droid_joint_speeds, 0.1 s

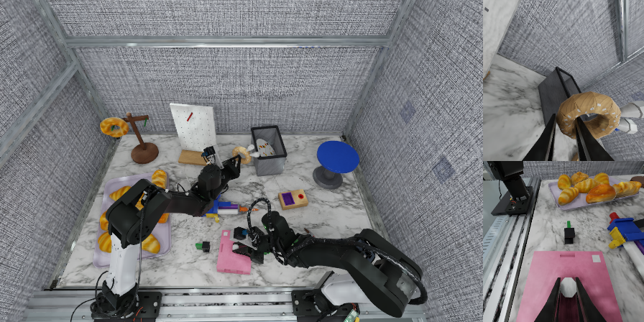R joints 43 77 16 22 -34 -25, 156 -31 63, 10 85 -52, 99 -11 1, 20. L joints -39 120 62 53 -11 -47, 462 -31 158, 88 -47 -9, -27 -64 72, 25. Camera -128 -44 878, 63 -1 -78, -1 -100 0

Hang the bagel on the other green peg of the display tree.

[-0.01, 0.15, -0.04, 0.20, -0.01, -0.01, 1.00, 0.00, 0.00, 0.00, 0.00, 0.00, 0.00, 1.00]
